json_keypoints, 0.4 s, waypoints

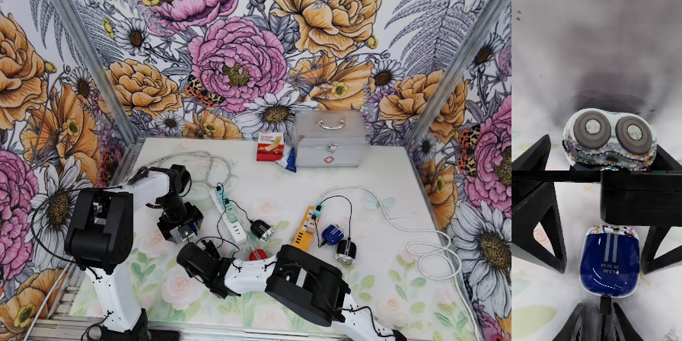R 266 219 15, 63 53 -56, 64 -77 1, 29. L 308 246 24, -17 -13 -98, 64 -77 -1, 81. Camera -72 -7 836, 62 4 -78, 6 -100 -1
{"right": {"points": [189.4, 155.6, 82.3, 249.8, 237.7, 14.4, 281.2, 200.3, 14.7]}, "left": {"points": [328.4, 261.1, 141.3, 340.2, 206.9, 23.6, 276.0, 284.6, 24.5]}}

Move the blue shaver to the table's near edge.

{"right": {"points": [195.9, 153.9, 82.9, 266.9, 225.5, 16.9, 279.7, 210.1, 17.1]}, "left": {"points": [329.8, 258.4, 139.1, 330.7, 218.5, 21.5, 290.2, 268.4, 21.8]}}
